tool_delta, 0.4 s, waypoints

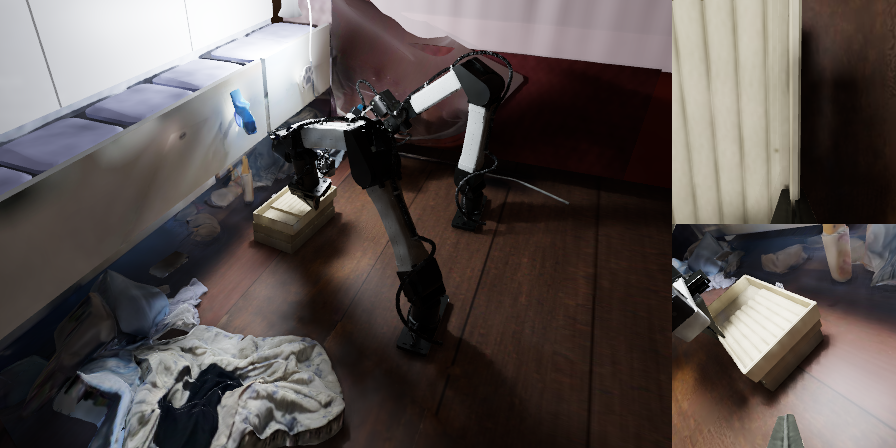R 47 703 1408, -80 39 -46, -30 40 87, 0. L -61 763 1211, 15 96 24, 86 -1 -51, 3. Camera 851, 0 56 83, 100 0 0

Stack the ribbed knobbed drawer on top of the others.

R500499500500500501500 L506500481500500500497
